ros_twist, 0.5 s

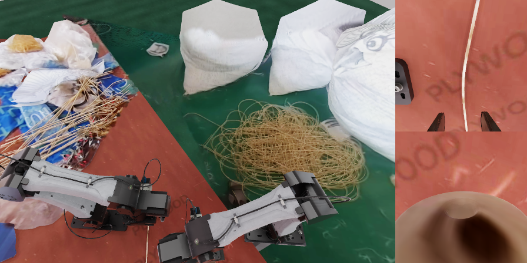R -95 -51 93, -1 -1 -100, 21 -98 0, 81. L -2 138 68, 0 -1 -100, 5 -100 1, 38. Camera -185 -45 869, 57 3 -82, 6 -100 1

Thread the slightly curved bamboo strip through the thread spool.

right_twist: {linear: {x: 0.000, y: -0.001, z: -0.001}, angular: {x: 0.00, y: 0.00, z: 0.00}}
right_gripper: {position: 0.075}
left_twist: {linear: {x: -0.054, y: -0.011, z: -0.055}, angular: {x: 0.01, y: 0.00, z: 0.07}}
left_gripper: {position: 0.038}
